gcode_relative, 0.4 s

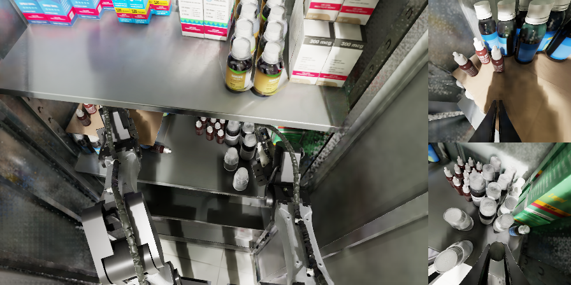R 372 -93 131, 73 14 -67, 38 -90 22, 22. L 408 371 148, 61 55 -58, 59 -79 -13, 6. Camera -3 9 843, 50 7 -87, 14 -99 0

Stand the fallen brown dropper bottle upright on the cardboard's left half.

T1 G91 G1 X0.0 Y0.0 Z0.0 A0.0 B0.0 C0.0 S15.3
T2 G91 G1 X-1.5 Y-46.7 Z10.3 A7.9 B13.8 C-12.3 S25.4
